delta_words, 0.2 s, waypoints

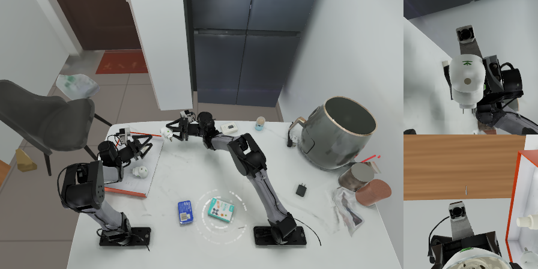R -173 833 607, -100 -2 4, -3 100 -4, 50. L -256 820 533, 77 9 63, 21 -97 -13, 81. Camera 980, -2 82 57, 100 3 0

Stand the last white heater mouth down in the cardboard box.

R close 41 L right 12 down 9 away 18 tipnear 2 ccw 1 tipleft 3 open 1
